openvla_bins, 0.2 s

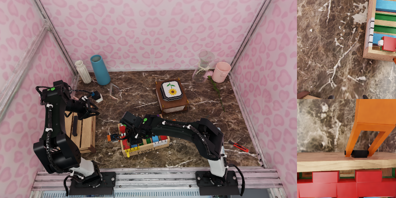R -103 205 878, -42 44 79, -26 -90 36, 18. L -259 60 836, 59 24 77, 36 78 -52, 29. Camera 940, -2 -55 -83

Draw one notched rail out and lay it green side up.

128 129 128 128 128 128 0 128 128 128 128 128 128 83
